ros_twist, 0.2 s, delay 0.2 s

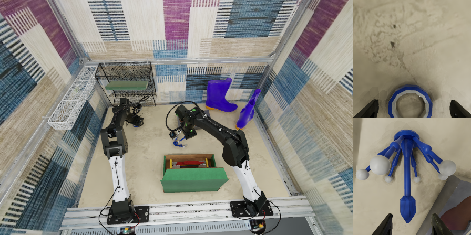R 400 -15 88, 19 5 -98, 92 35 19, 46. L 568 329 27, 36 -20 -91, -47 -88 0, 84. Camera -104 67 878, 63 -2 -77, -4 -100 -1

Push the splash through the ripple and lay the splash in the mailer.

right_twist: {linear: {x: 0.004, y: 0.002, z: -0.005}, angular: {x: 0.01, y: -0.01, z: 0.00}}
right_gripper: {position: 0.046}
left_twist: {linear: {x: -0.001, y: -0.002, z: -0.014}, angular: {x: 0.00, y: 0.00, z: 0.00}}
left_gripper: {position: 0.085}
